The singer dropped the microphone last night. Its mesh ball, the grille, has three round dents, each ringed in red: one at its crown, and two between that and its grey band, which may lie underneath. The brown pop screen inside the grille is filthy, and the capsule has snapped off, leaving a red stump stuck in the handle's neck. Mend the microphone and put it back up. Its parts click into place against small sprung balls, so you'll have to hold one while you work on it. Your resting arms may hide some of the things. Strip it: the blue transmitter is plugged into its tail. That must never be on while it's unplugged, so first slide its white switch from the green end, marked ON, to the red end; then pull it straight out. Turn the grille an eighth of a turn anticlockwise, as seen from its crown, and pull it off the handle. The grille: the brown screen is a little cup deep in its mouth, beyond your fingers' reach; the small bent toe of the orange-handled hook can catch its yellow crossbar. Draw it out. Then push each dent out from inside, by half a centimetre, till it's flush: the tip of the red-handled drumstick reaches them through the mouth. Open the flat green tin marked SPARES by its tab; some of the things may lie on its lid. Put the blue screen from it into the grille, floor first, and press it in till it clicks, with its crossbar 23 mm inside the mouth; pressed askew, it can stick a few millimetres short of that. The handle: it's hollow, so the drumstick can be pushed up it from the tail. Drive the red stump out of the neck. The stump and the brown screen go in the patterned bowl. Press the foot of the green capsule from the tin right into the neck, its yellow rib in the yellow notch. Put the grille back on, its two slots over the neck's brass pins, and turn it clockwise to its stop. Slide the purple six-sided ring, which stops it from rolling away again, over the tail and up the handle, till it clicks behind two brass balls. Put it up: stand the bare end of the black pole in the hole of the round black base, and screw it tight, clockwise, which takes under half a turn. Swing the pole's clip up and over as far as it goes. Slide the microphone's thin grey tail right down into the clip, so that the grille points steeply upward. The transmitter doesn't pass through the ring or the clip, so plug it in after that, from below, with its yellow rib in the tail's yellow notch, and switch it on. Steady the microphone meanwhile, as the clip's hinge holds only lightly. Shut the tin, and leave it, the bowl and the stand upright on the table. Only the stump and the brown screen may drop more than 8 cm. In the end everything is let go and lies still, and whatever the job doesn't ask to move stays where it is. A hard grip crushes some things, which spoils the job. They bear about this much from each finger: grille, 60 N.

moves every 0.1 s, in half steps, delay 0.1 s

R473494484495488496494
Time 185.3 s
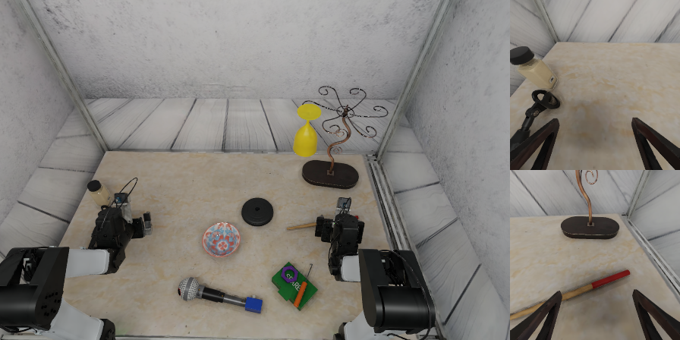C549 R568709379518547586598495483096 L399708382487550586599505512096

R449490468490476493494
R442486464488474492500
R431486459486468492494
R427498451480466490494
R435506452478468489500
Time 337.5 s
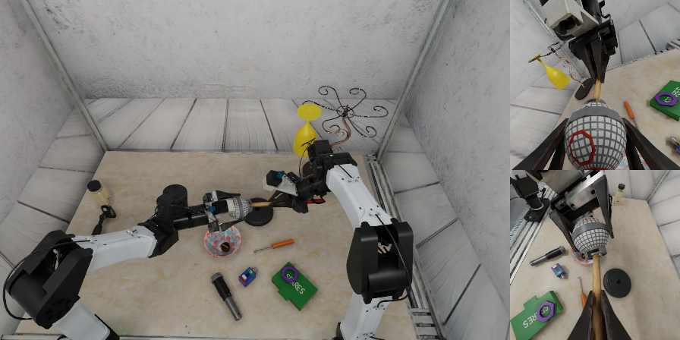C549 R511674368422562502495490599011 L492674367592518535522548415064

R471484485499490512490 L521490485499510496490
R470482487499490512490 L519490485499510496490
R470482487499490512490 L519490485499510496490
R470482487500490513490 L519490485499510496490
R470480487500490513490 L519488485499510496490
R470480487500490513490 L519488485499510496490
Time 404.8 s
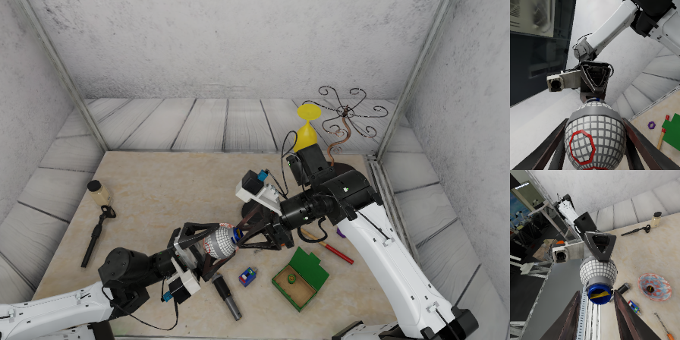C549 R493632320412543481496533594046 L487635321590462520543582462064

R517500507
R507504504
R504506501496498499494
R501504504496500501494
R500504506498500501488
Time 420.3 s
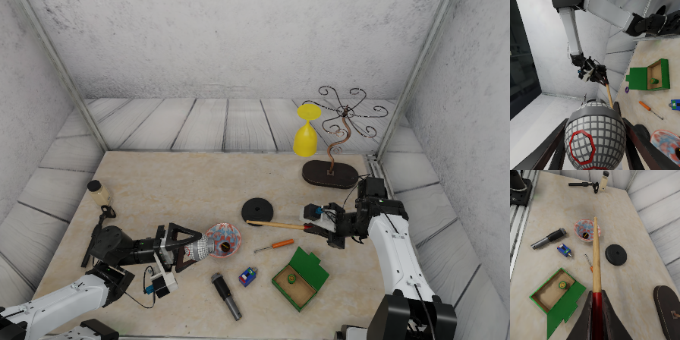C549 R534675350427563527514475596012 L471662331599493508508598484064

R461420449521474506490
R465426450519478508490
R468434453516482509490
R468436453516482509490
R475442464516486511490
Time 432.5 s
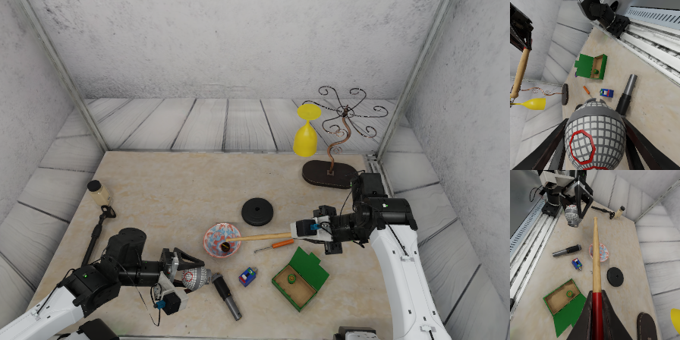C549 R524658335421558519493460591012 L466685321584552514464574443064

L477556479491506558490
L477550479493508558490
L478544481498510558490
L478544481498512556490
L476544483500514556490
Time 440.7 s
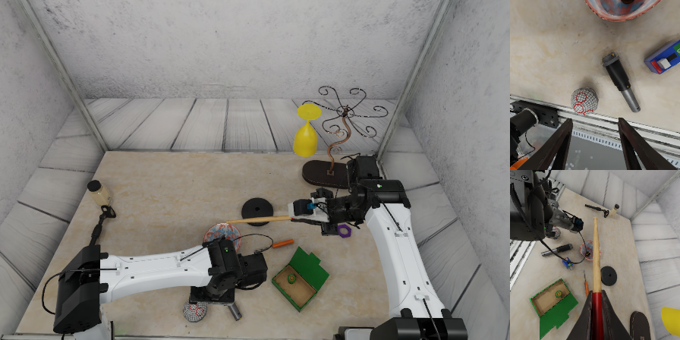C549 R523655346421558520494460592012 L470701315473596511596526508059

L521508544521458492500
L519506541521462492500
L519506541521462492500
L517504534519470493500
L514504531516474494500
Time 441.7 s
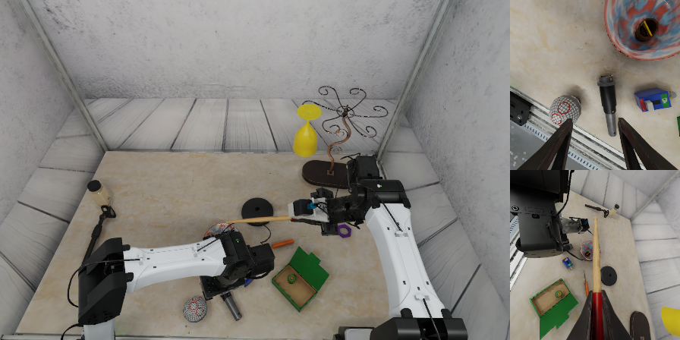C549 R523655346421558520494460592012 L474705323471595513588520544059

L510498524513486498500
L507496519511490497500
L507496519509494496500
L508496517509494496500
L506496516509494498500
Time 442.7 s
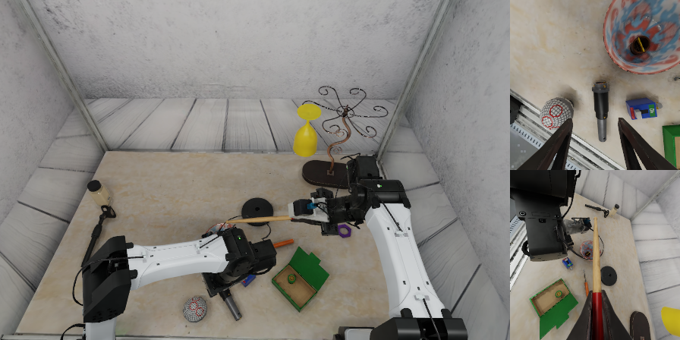C549 R523655346421558520494460592012 L475705326472594517584516552059

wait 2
L498530506505498489500
L497554512509496482500
L493554510509496482500
L504540516513496477500
L519526520515496471500
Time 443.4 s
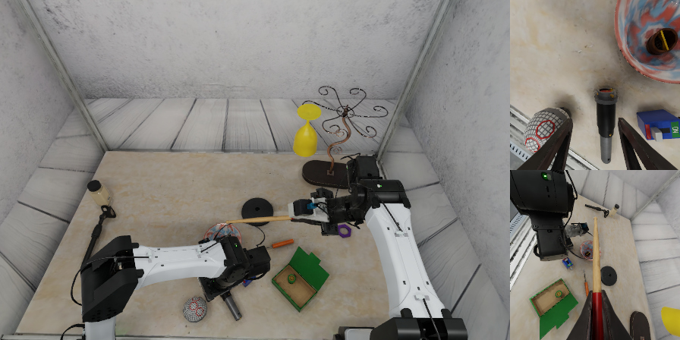C549 R523655346421558520494460592012 L472715327473595518583514553059

L514524517514498475500
L513516514510498480500
L511512512509500484500
L510508509508500488500
L503508505505500491500
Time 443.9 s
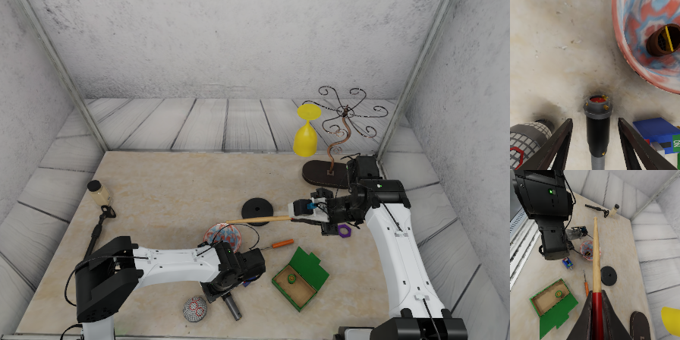C549 R523655346421558520494460592012 L474721329482596523583503555059

L501508504504500493500
L499510504
L497514503
L496514501
L494512500
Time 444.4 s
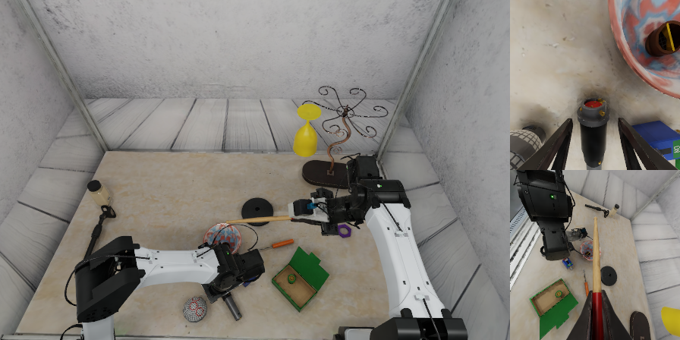C549 R523655346421558520494460592012 L474723330485596524583499555059

L492508498
L492506498
L490506497
L490506497
L490506497
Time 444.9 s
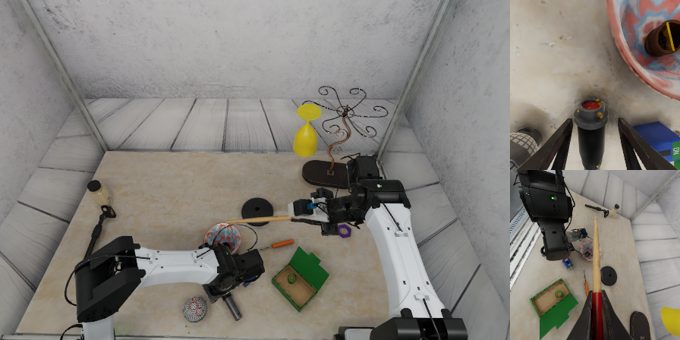C549 R523655346421558520494460592012 L475724330486596525583498555059

L492504498
L496500499
hold
hold
hold
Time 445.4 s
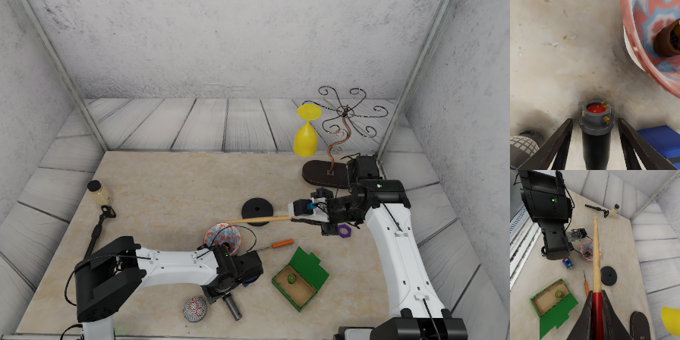C549 R523655346421558520494460592012 L473725330485596524583499556059

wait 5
L500496500500500500460
L500496500500500500460
L500496500500500500478
L501496498500500500486
L500496500500500500486
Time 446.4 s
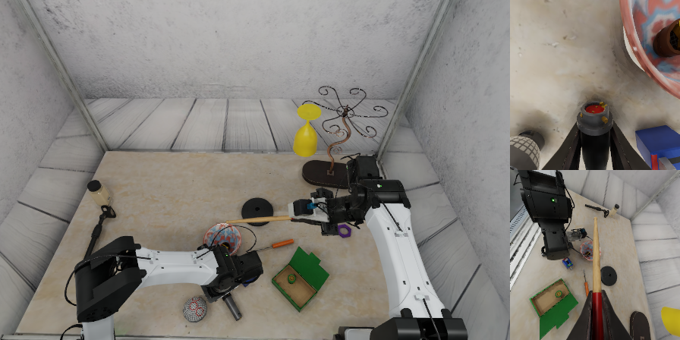C549 R523655346421558520494460592012 L473725330485596524583499555031

L500496500500500500486
hold
hold
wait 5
R486524513502514501490 L502472501
R472548525502526501490 L502444501
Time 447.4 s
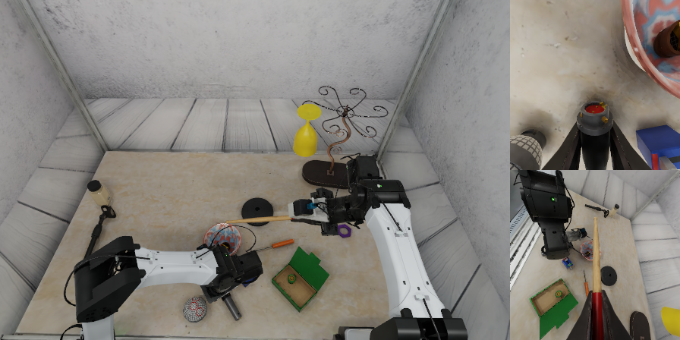C549 R523656346421558520494460592012 L473724330484596524583500555031

R471556529504530501490 L504434501
R472554544508538500490 L490426505
R473552557512546501490 L469430506498498501490
R472550552512544501490 L459440505496496505490
R477542550514546502490 L452440509494496505490
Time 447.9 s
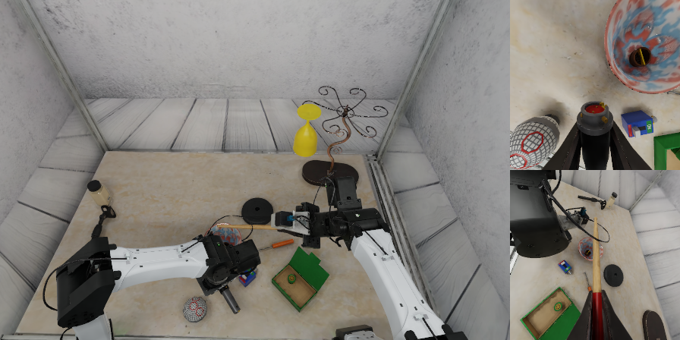C549 R515670346425559529506463593012 L472711331486596525583497556032

R482532549516546503490 L449440512495496503490
R481534542516546503490 L442438514495496503490
R491518539515540505490 L458452508
R493518531517540505490 L461454513496498501490
R491518524517542505490 L458456521493498502490
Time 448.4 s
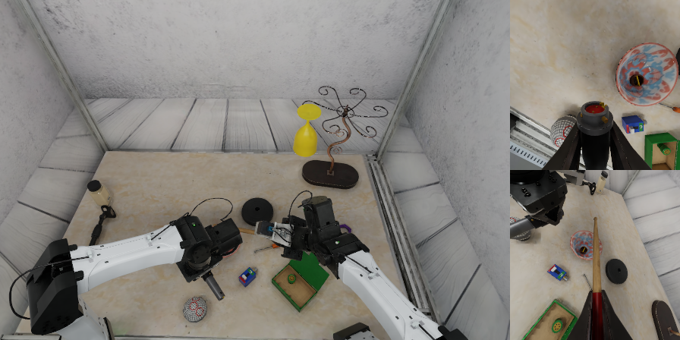C549 R509682348433561543522461589012 L461699335485596524580498560032

R484530512517544505490 L449450531494494500490
R493516517515538506490 L463460520494498500490
R499514512517542507490 L465466525494498498490
R499512504520544510490 L465472535492498500490
R492522485520544510490 L459470555492494498490
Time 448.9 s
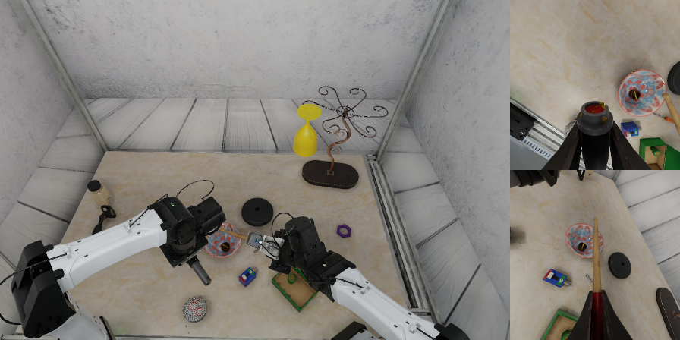C549 R505691345442561554534457584012 L452690341482596522577499564032

R501512496516540509490 L473480542494498498490
R507504496517542511490 L483498545492500498490
R510500486519542514490 L488516555490498499490
R509514463517540513490 L486522575490496499490
R513506479515536513490 L494520563492496498490
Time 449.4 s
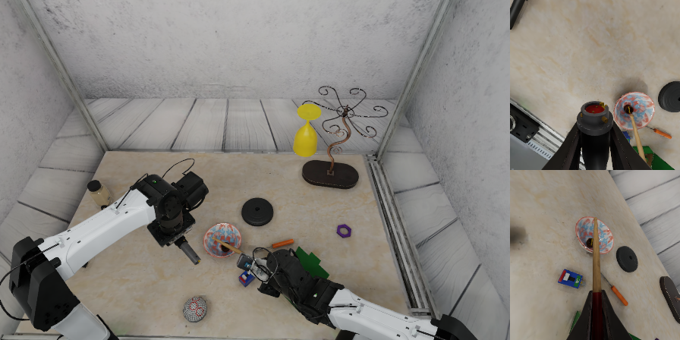C549 R501700335450560563542453578012 L443685352482596520572499569032

R519490508513534514490 L505530562494498498490
R521476529513530514490 L512538566495498496490
R515474527513522514490 L513546583495496494490
R512478522511518512490 L513544570495496494490
R509478519509514511490 L519548570498498493490
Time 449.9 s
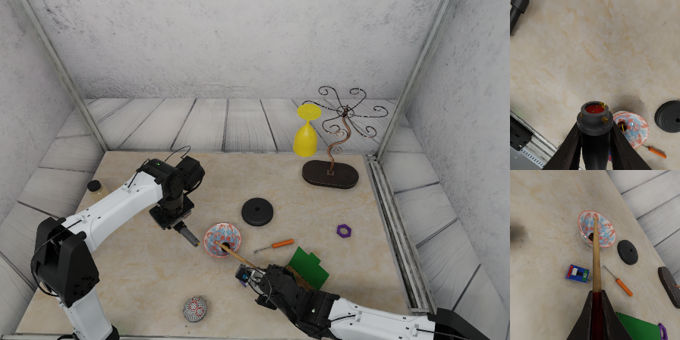C549 R502702332456558568549451573012 L439690365479597515568503573032

R509480519509514511490 L525550572500498494490
R506484514507510510490 L526558583500496492490
R504490509506506508490 L523554569500496494490
R503494505 L524554559498498493490
L527548552500498494490
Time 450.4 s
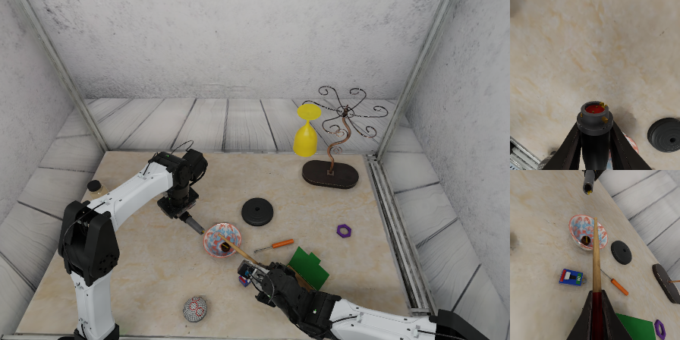C549 R503700334457553573555451568012 L440697377479597514566504575032

L529546550500498494490
L524546545500498494490
L522542538498498493490
L524534524498498493490
L530528513500500494490
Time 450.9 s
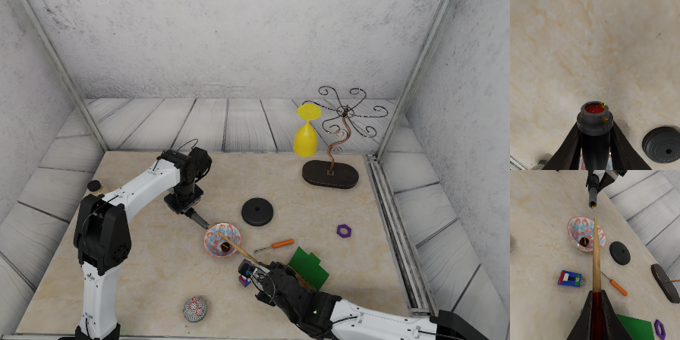C549 R503699334457552574556451567012 L442702383479597514565503576032

L532526503
L535526500
L536526498
L535526496
L528526498
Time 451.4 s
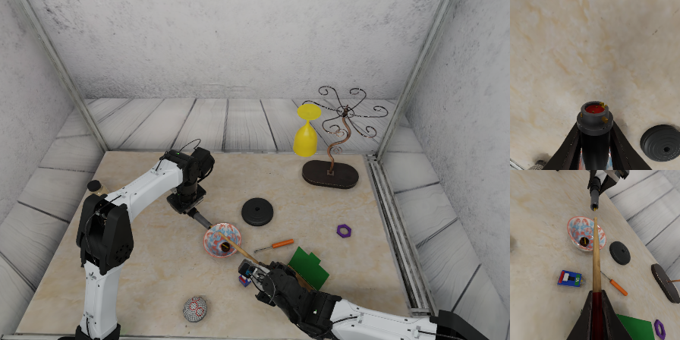C549 R503699334457552574556451567012 L444702383480597514566503575032

L523526500497496495490
L518526503497496495490
L518526503
L518526503
L518526503
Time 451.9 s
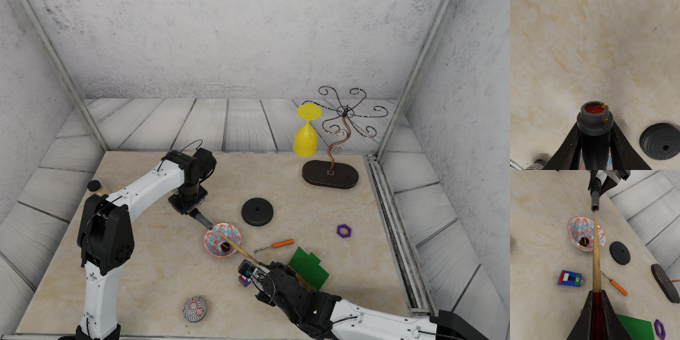C549 R503699334457552574556451567012 L445702383480597514565502576032

L516526503
L514520502
L508510502
hold
hold
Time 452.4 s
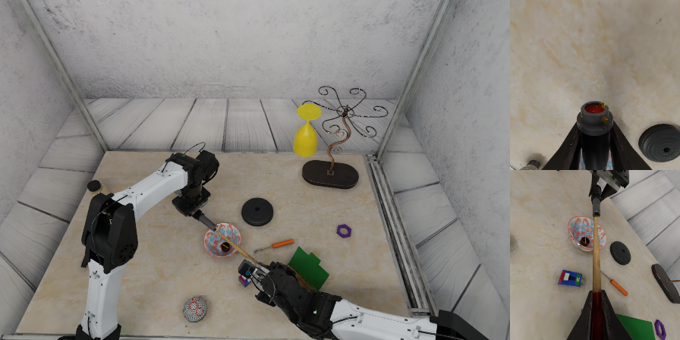C549 R503700334457552573556451567012 L448706383482597513565502576032

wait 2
L501498496
L503498490
L503498488
L506498485
L505496483
L505494483
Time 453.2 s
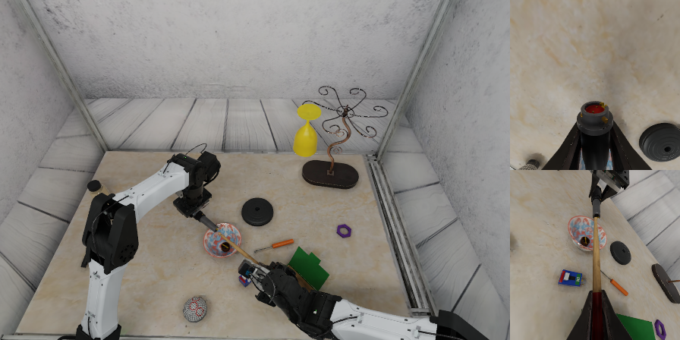C549 R503700334457552573555451568012 L449706382482598513565502576032

L501490488
L500486492
L499484496
L499484496
L499484496
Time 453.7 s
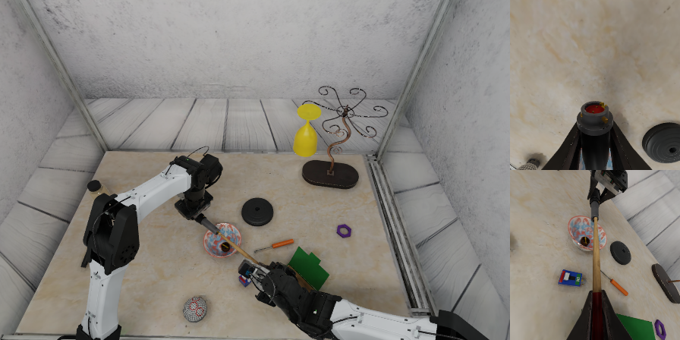C549 R503700334457552573555451568012 L449707381481598511564503576032

L497484495
L499484498
L498482499
L499484502
L500490500
hold
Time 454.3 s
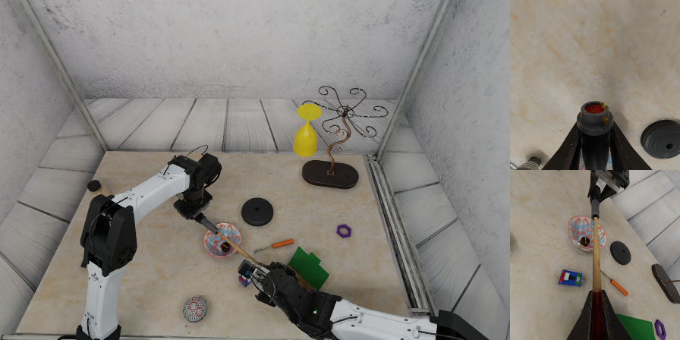C549 R503700334457552573555451568012 L449705381482598513564502576032

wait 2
L498502499501500502490
hold
L503502497
L506500493
L509498492
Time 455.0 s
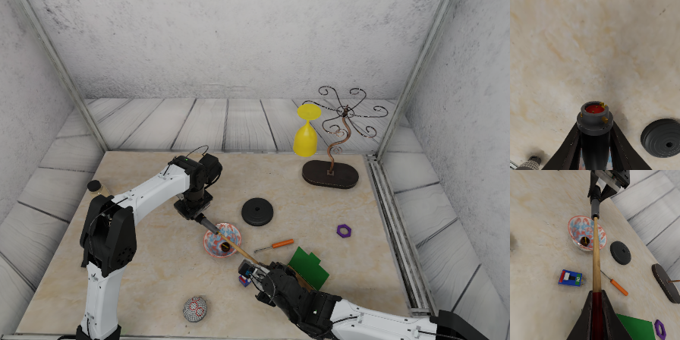C549 R503700334457552573555451568012 L450705380482597513565502576032

L511498491
L510496493
L509496492
L507496490
L507496490
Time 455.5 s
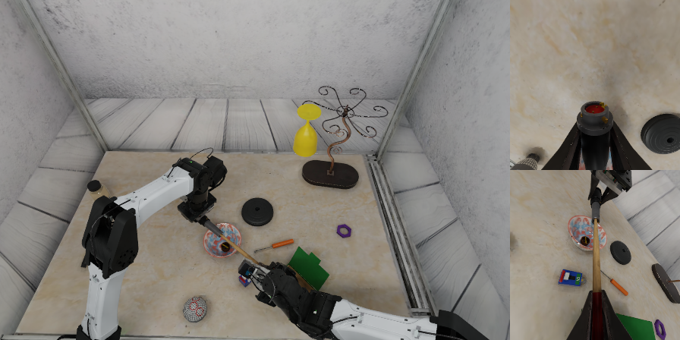C549 R503700334457552573555451568012 L453705378482597513565502576032

L502496492
L499498496
L494498498
L494498498
L494498498
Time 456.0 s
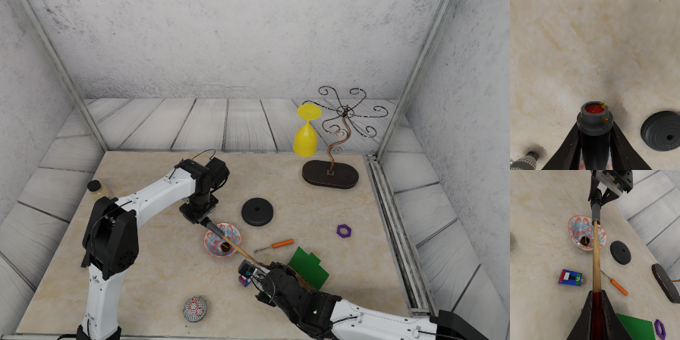C549 R503700334457552573555451568012 L454705377482597514565501576032

L494498498
L496498501
L496498501
hold
hold
L509498490
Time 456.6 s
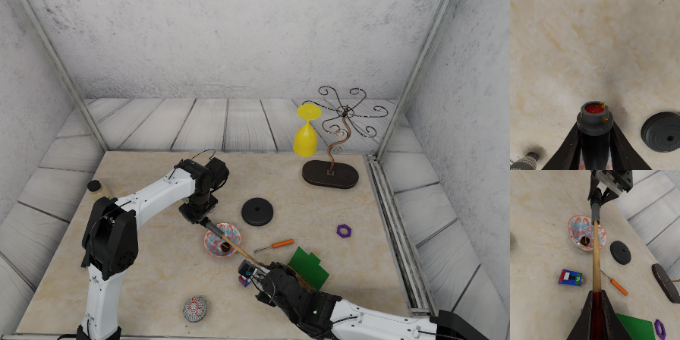C549 R503700334457552573555451568012 L454705377481597514564502576032

L518498482
L526498476
L529498473
L526500474
L524502476
L524502476
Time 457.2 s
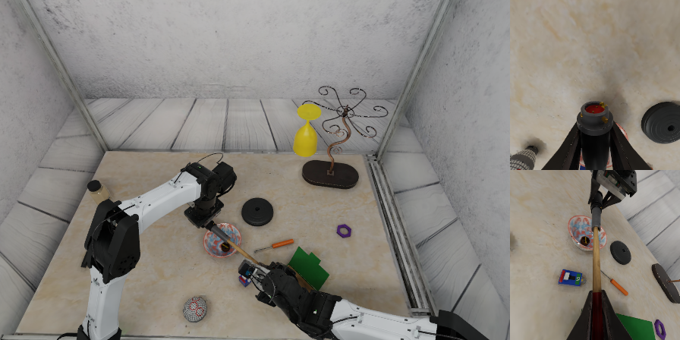C549 R503700334457552573555451568012 L459704373481597515565501576032

L524500474
L526500474
L526500474
L526500474
L531500474
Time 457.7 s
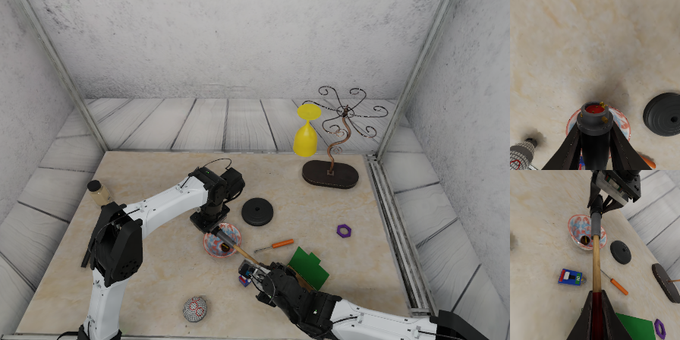C549 R504700334457553573555451568012 L463704369480597515565502576032

R498496501 L541500468
R495492503 L550500465
R493490502 L557502461495502494490
R491486504 L565502457496504493490
R488484505502500507490 L570506452493504490490
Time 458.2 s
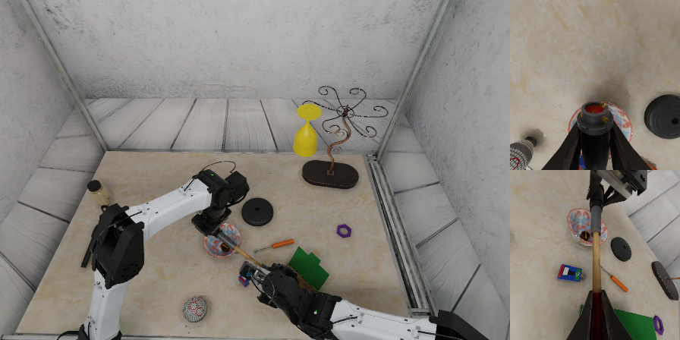C549 R505702334459555573554450567012 L464703367475595517563502578032

R488484505502498507490 L568510453493504490490
R489488503 L551508467492500491490
R491488502 L538510476492500493490
R493492502 L530512484491500495490
R496494501 L529516486492500498490
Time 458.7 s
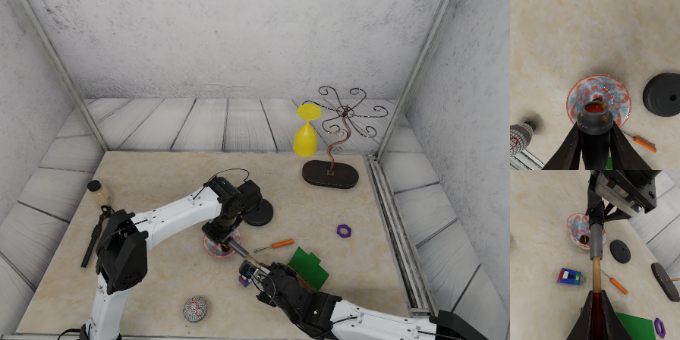C549 R504700334457553574556451567012 L473702360479596518564500576032

R498496501 L530516484492500498490
L532520484493500496490
L534524483490502497490
R501504498 L534524483490502497490
R501504498 L534524485490502497490
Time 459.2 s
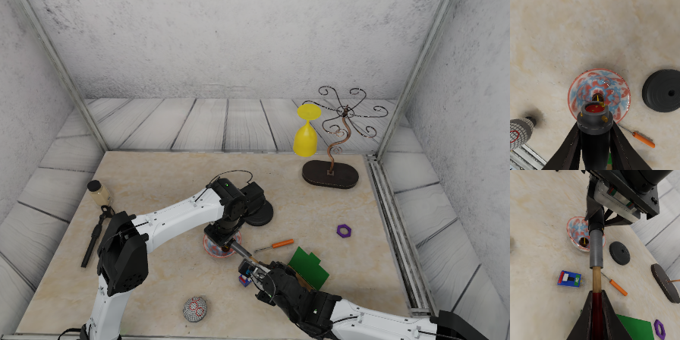C549 R503699334457552574556451567012 L475701358479596518564500577032

R501504498 L534524485491502495490
R502504499 L533524487491502495490
R502504499 L528526489491502495490
R504506499 L523524494491500495490
R504506499 L523526494491500495490
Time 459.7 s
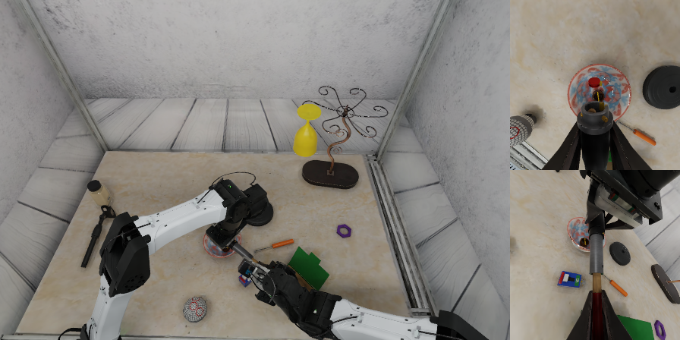C549 R503699334456552574556451567012 L476701357479596518564500577032

R504506499 L523524494493500496490
R502504499 L520522495493500496490
L515516498
L510508503
R497494503 L505504504
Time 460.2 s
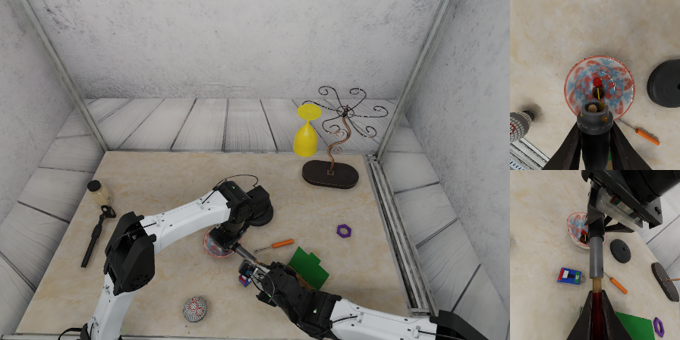C549 R504700334458554573555451568012 L478703355480597514564502577032

R495494503 L503502503
R495494503 L501502504
R496494501
R496494501
R496494501
R496494501
R496494501
R496494501
R496494501
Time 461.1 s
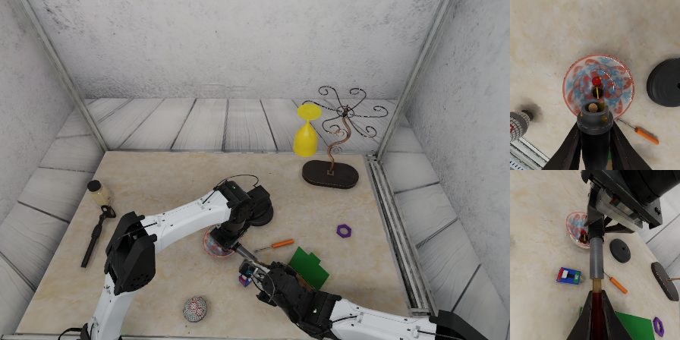C549 R504700334458554573555451567012 L479703356481597514564502577032

R496494501
R496494501
R496494501
R496494501
R496494501
R498496501
R498496499 L485502510
R498496499 L471502521
R498496499 L462500530
R498496501 L449496537
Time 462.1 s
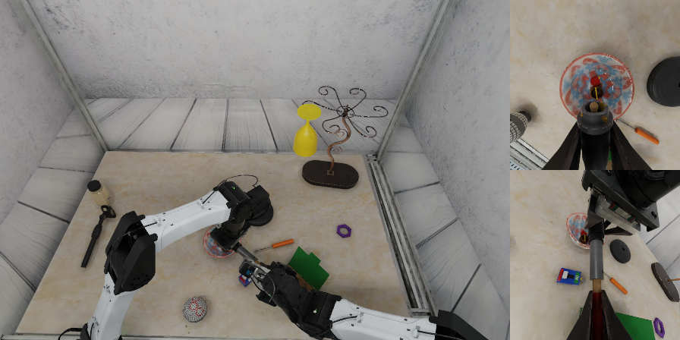C549 R504700334458553573555451567012 L479705356483598513565502576032

R499496502 L438490547507498506490
L436486548508496507490
R504502501 L438484548508498507490
R506502502 L438482548508498507490
R506504500 L438480547510498507490
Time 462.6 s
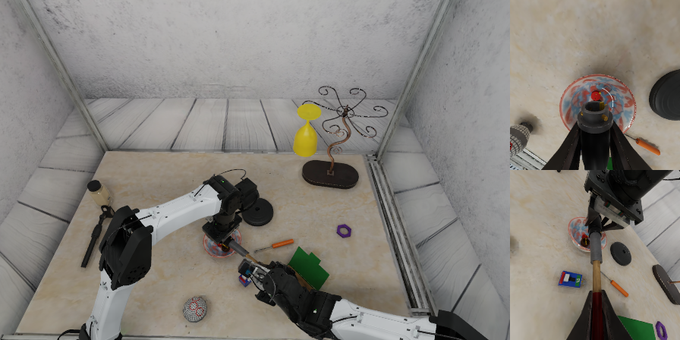C549 R503699334456552573556452568012 L472707362484598510565503576032

R506504500 L436478546510498507490
R506504500 L439476545510498507490
R506504500 L440474543508498507490
R504504499 L440474541508498507490
R504506499 L439474538508498507490
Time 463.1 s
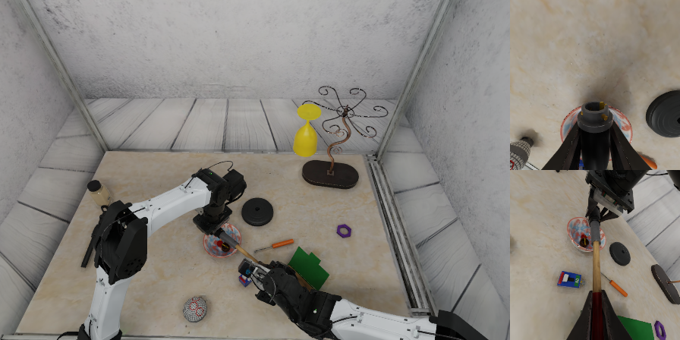C549 R503699335456551574556451567012 L464708370483598511564503577032

R503506497 L440474534507500506490
R503506497 L442474533505502506490
R503506497 L443474529505502506490
R504508499 L445474530505504506490
R504510499 L448474527503504505490
